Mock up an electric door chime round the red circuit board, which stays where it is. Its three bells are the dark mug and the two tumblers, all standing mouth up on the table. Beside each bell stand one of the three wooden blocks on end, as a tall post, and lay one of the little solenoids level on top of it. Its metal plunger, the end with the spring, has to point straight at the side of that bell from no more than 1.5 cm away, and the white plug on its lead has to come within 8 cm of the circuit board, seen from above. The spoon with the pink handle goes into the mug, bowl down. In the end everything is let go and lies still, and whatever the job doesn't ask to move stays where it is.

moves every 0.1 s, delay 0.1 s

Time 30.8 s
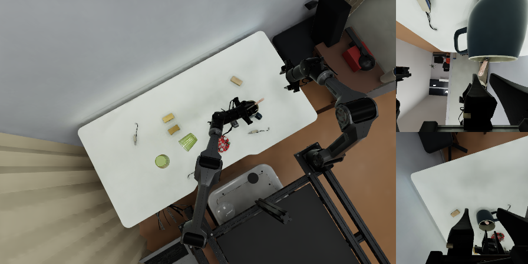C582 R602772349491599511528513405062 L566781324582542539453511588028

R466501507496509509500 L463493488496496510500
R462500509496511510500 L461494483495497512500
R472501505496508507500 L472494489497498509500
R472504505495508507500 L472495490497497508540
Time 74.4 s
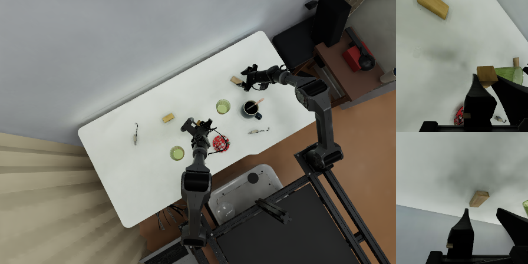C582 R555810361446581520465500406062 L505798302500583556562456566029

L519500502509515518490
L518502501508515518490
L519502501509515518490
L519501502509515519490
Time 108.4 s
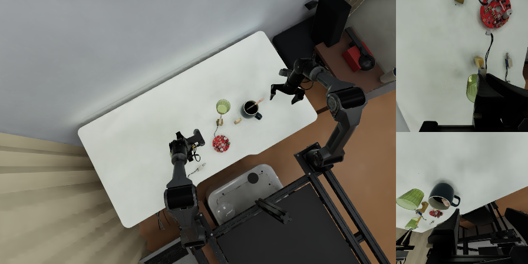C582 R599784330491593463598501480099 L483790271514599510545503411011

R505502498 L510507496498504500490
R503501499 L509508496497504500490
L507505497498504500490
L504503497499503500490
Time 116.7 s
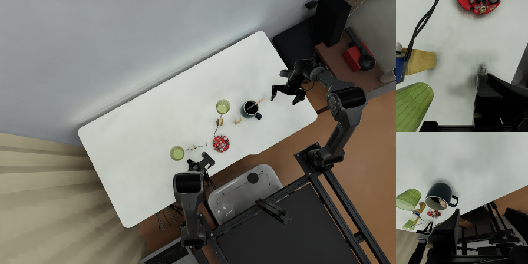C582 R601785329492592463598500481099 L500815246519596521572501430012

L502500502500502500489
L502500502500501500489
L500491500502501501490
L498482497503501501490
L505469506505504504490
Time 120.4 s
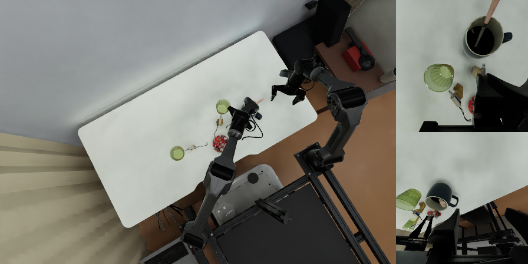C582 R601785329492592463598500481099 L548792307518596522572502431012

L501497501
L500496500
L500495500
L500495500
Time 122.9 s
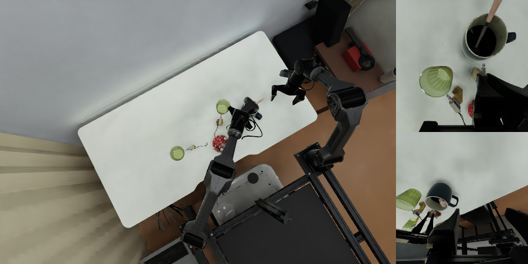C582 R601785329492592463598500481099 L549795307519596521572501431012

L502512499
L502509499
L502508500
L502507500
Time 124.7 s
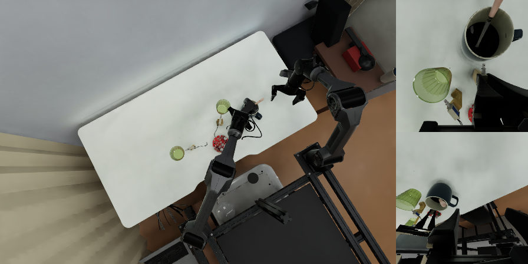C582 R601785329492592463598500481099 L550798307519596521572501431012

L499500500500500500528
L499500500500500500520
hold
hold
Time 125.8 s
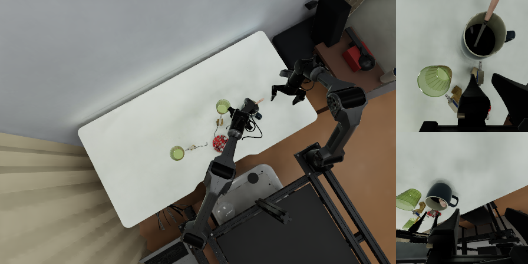C582 R601785329492592463598500481099 L549793305519596521572501430038

L506474468501504499500
L508482463500505500500
L508489460500506500540
L508492459500506500540
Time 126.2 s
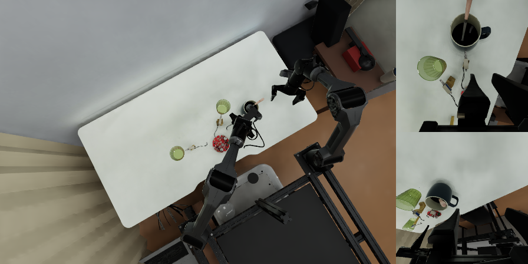C582 R601785329492592463598500481099 L550785294520596520569500428045

L508493460500506500540
L507494474501504500528
L506495478501503500515
L505495479502503499505
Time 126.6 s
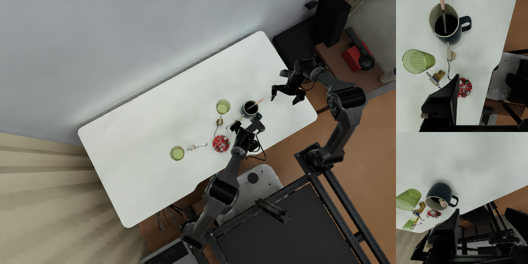C582 R601785329492592463598500481099 L551783282521596518564500424097

L504496478501503500500
L505496481501503500500
L504496487
L503496490501502499500
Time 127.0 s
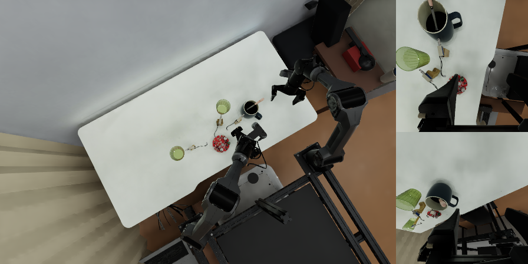C582 R601785329492592463598500481099 L552782275521596517562500421099

L502497491
L503498491501502500500
L504498491
L503497492
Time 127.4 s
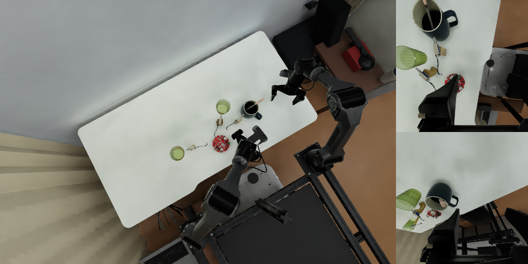C582 R601785329492592463598500481099 L552782272522596517561500421099

L502497492501502500500
L502497494
L501498497
L501498499
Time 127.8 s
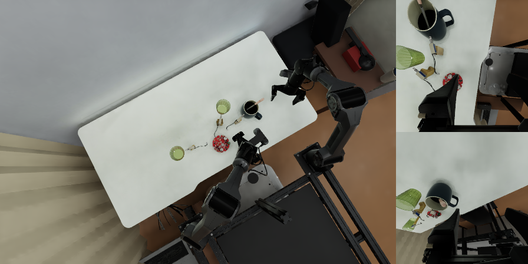C582 R601785329492592463598500481099 L553781269522596516559500419099

hold
L501499501
L501499501
hold
hold
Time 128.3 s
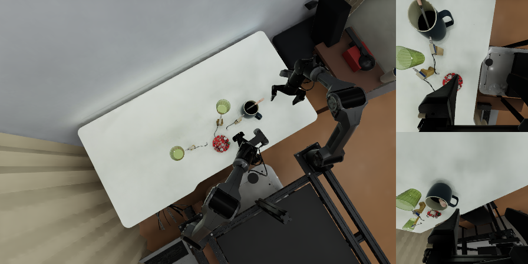C582 R601785329492592463598500481099 L553781269522596516559500419099

hold
hold
hold
hold
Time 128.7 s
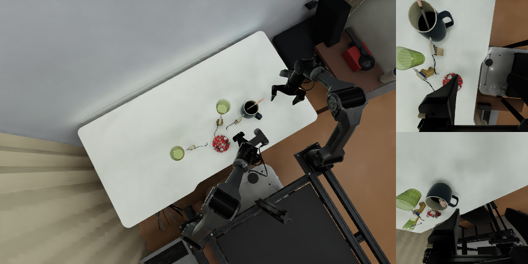C582 R601785329492592463598500481099 L553781269522596517559500419099

hold
hold
hold
hold
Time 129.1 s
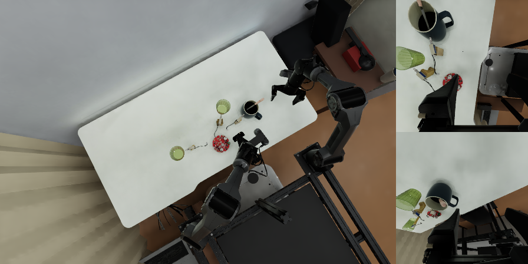C582 R601785329492592463598500481099 L553781269522596517559500419099

hold
hold
hold
hold
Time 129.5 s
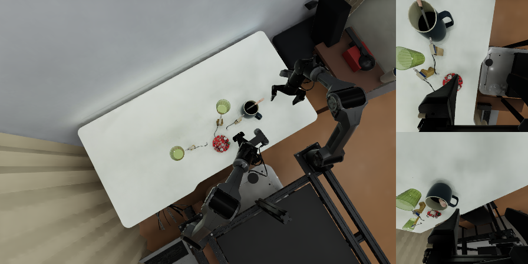C582 R601785329492592463598500481099 L553781269522596517559500419099

done
